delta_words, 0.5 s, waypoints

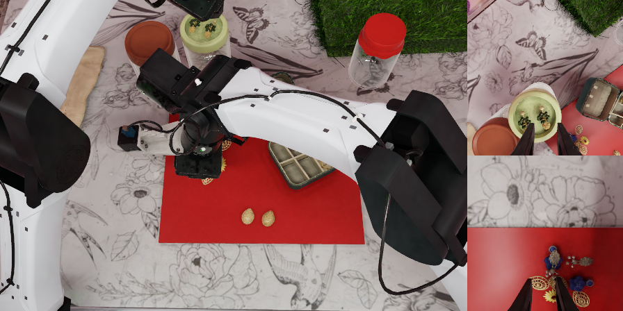R -105 673 271, -27 96 0, 1 0 100, 25. L -65 532 468, 23 93 29, 78 0 -63, 24. Camera 720, -5 92 39, 100 6 0

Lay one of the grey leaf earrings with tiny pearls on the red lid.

R right 3 up 6 away 7 tipaway 1 cw 1 tipleft 1 close 1 L right 0 tipaway 0 close 1
